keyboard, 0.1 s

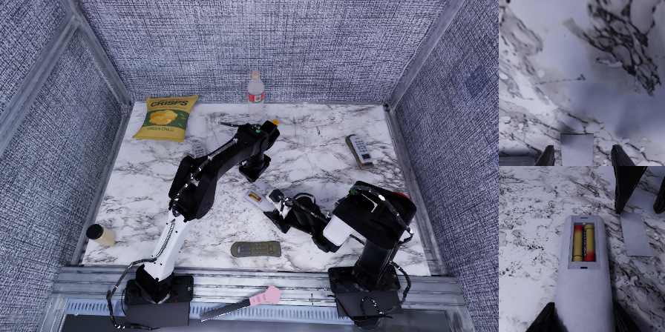R 53 868 344, -68 51 53, 61 0 79, 44. L 0 856 467, 1 100 2, 63 -2 78, 41. Camera 882, -2 86 51, 100 3 0

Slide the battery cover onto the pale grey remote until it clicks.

R> x24
